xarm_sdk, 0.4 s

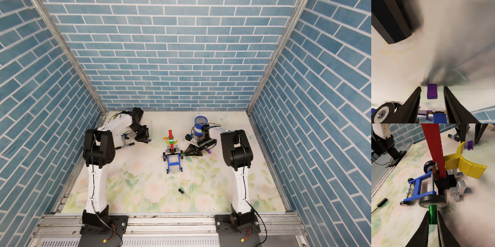R 347 -74 33, -26 84 -48, 94 12 -31, 15. L 461 187 17, 2 -26 -97, 100 7 1, 42. Camera -53 -58 801, 64 -1 -77, -1 -100 1
right.set_servo_cartesian([347.0, -73.7, 32.8, -146.9, -55.4, 68.8])
right.set_gripper_position(140)
left.set_servo_cartesian([460.9, 187.1, 16.9, 179.6, 15.1, 93.8])
left.set_gripper_position(390)

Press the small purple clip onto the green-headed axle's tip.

right.set_servo_cartesian([347.3, -73.7, 32.8, -147.1, -55.5, 68.9])
right.set_gripper_position(125)
left.set_servo_cartesian([460.4, 186.8, 16.8, 179.9, 15.2, 93.8])
left.set_gripper_position(0)
